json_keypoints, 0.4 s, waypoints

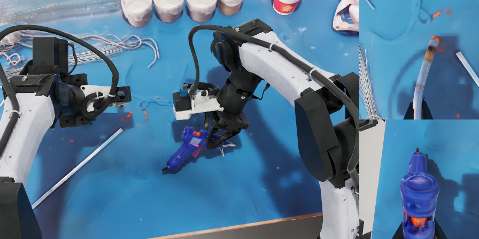R 279 -62 74, -46 48 -75, 87 10 -48, 25. L 396 174 82, 30 -23 -93, -95 3 -31, 7. Camera 11 24 904, 36 -3 -93, -15 -99 -2
{"right": {"points": [334.3, -120.0, 163.4, 259.0, -64.6, 84.9, 298.6, -60.1, 63.2]}, "left": {"points": [360.5, 201.8, 193.1, 383.5, 174.6, 77.7, 408.7, 173.9, 86.0]}}

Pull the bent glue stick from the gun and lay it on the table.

{"right": {"points": [334.3, -120.0, 163.4, 270.1, -63.3, 78.8, 287.5, -61.4, 69.2]}, "left": {"points": [423.3, 234.7, 173.5, 430.8, 199.2, 58.7, 450.5, 199.8, 61.5]}}
